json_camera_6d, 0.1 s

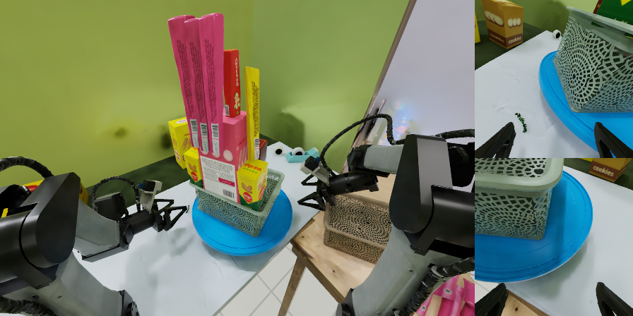R 219 113 587, -71 32 62, 39 -55 73, 88. L -202 159 591, 68 -21 70, 73 9 -68, 81. Camera 554, -1 -83 -55
{"right": {"position": [0.219, 0.113, 0.587], "rotation": [-0.582, -0.767, -0.270, 0.390, -0.555, 0.735], "gripper": 0.088}, "left": {"position": [-0.202, 0.159, 0.591], "rotation": [-0.076, -0.974, -0.212, 0.728, 0.091, -0.679], "gripper": 0.081}}

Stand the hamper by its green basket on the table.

{"right": {"position": [0.189, 0.127, 0.589], "rotation": [-0.534, -0.724, -0.436, 0.235, -0.623, 0.746], "gripper": 0.088}, "left": {"position": [-0.177, 0.149, 0.571], "rotation": [0.033, -0.911, -0.410, 0.717, 0.307, -0.625], "gripper": 0.082}}
